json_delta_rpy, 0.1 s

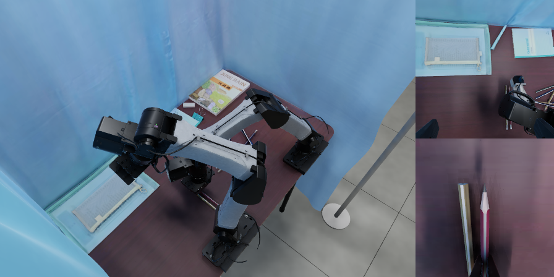R 191 168 15, 0 1 -100, 0 -100 -1, 6. L 250 322 336, 51 -12 -85, 0 -99 14, 95. Camera -185 528 1005, 41 -44 -80, -75 -66 -1

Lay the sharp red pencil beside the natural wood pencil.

{"right": {"position": {"x": 0.4, "y": 0.3, "z": 0.2}, "grip": 0.00}}
